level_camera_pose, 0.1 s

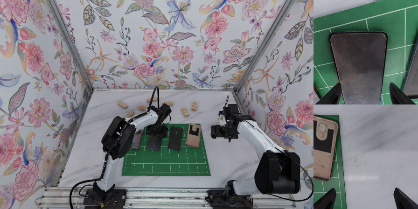R 359 793 433, 0 97 25, 100 1 -2, 86. L 8 861 468, 4 100 5, 97 -3 -22, 75. Camera 897, 0 77 64, 100 0 0
R590698358500597525600501498086 L502715367504600505597497478075

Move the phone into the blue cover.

R591697360500595531600499501086 L501716365502600502598498479075
